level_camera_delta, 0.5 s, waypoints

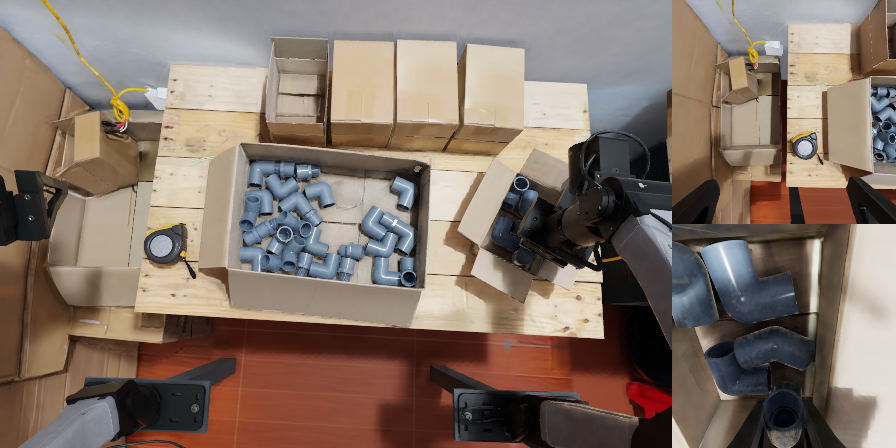R 327 701 116, -1 100 -1, 86 0 -52, 26. L -349 451 136, 1 86 50, 100 0 -3, 92. Camera 753, 0 98 21, 100 0 0

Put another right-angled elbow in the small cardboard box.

R498505500499500501493 L500500500
